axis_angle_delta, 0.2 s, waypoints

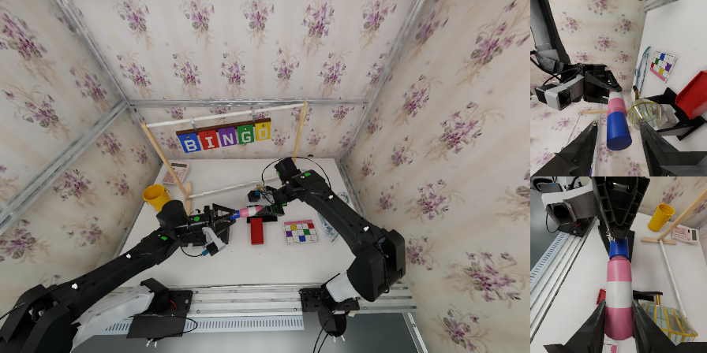R 254 -40 232, -8 75 -66, 96 23 15, 32. L 227 47 234, 24 -96 -10, -4 10 -99, 56. Camera -56 -60 791, 64 -2 -77, -2 -100 1

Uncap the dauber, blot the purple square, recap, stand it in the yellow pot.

right rotation: 0.11 0.80 0.59 0.1; gripper: 2.1
left position: 0.4 -0.6 0.4; rotation: -0.50 -0.60 0.62 1.5; gripper: 5.5
